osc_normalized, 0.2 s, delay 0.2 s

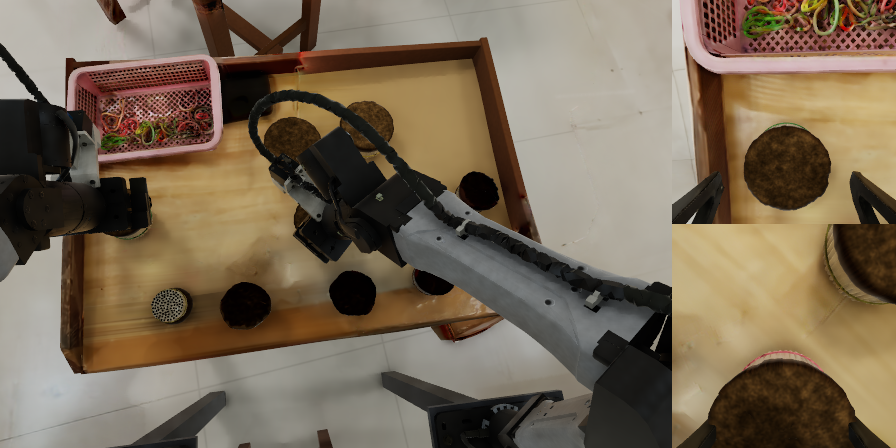R 326 -30 39, 23 24 -94, 73 -68 1, 67. L 362 263 71, 33 2 -94, 4 -100 0, 93. Camera 159 21 636, 26 -12 -96, -10 -99 10

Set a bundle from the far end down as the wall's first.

[-0.001, -0.003, 0.001, 0.000, 0.000, 0.000, 0.00, -0.001, 0.003, -0.048, 0.000, 0.004, 0.000, -1.00]
